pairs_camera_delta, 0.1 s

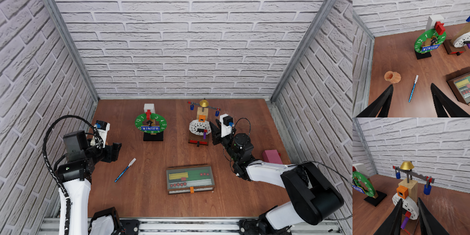R 174 25 846, -40 -70 59, 92 -31 26, 30. L -267 108 752, 17 -21 96, 98 15 -14, 73. Camera 896, 0 -62 -79

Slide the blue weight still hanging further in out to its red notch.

R: position x=-20 y=+1 z=-2 rotation rx=-6.3 ry=+10.2 rz=+12.2 grip=-1 | L: position x=+0 y=+0 z=+0 grip=-1
